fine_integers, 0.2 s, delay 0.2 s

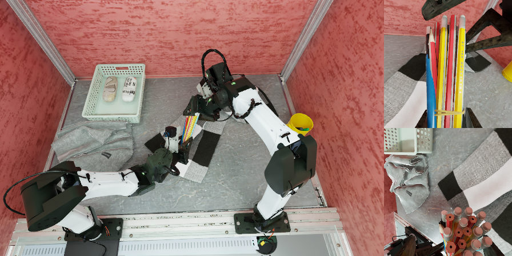R 351 -63 220, 15 60 -78, 8 -80 -60, 68. L 283 -36 163, 82 -53 -23, -47 -84 26, 36. Camera -83 -43 868, 51 -2 -86, -4 -100 0
35123,-6340,22000,-24851,-318,-2240,6787,28342,-3625,16298,21084,-3180,15310,3603

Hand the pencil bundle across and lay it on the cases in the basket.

36504,-8619,24231,-25221,-193,-2194,6792,30207,-1697,16625,21673,-2967,15730,3015
